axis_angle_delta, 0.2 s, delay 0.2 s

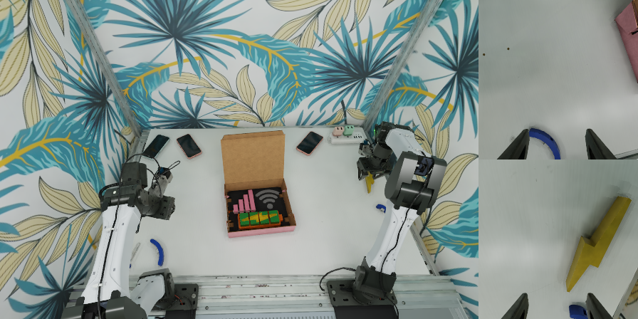R 401 -451 63, -4 -4 -100, 2 -100 4, 52. L 233 310 171, 40 -12 -91, -26 -96 1, 52. Camera -128 65 859, 62 0 -78, -2 -100 -2

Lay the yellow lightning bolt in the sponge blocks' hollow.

right position: 1.8 -4.3 -0.4; rotation: 0.16 -0.18 -0.97 13.1; gripper: 5.1
left position: 0.0 0.0 0.0; rotation: -0.34 -0.29 -0.89 0.1; gripper: 5.2
